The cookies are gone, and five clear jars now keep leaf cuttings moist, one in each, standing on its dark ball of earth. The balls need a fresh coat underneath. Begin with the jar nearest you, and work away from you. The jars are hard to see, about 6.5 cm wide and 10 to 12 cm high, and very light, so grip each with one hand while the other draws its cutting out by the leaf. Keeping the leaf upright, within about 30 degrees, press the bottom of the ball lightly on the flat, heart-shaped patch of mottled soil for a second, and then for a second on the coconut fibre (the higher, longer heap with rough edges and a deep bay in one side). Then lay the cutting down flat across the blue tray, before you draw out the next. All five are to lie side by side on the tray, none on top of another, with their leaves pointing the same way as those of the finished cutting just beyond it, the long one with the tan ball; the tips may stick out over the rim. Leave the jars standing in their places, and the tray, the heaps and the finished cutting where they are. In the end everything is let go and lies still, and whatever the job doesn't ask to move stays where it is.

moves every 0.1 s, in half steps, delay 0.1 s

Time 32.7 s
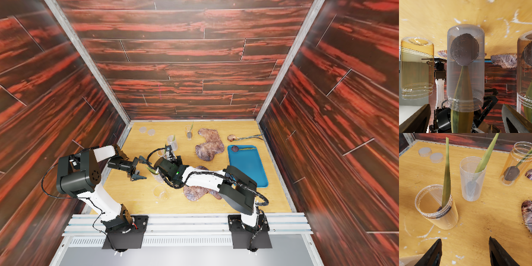C550 R452666335469552580593500536056 L425672321590543494507500600083

R445432382542482508500
R454434384540484511500
R462438415534488511500
R468446444528494511500
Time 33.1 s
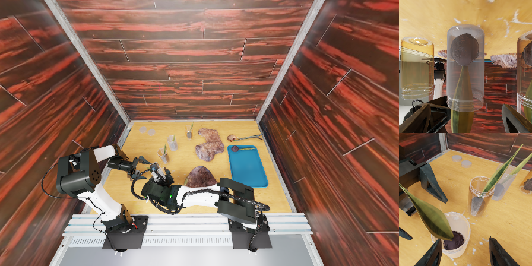C550 R440661312455539580586494551056 L425672321590543494507500600083

R476458485523500511500
R479474513517504508500
R482484524511506506500
R485486524509506506500
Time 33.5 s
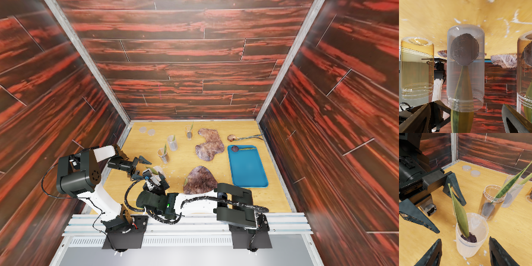C550 R436660311453534581585492552056 L425672321590543494507500600083

R493482518509506506500
R497480511507504507500
R499482507506504506500
R500484506506504506500
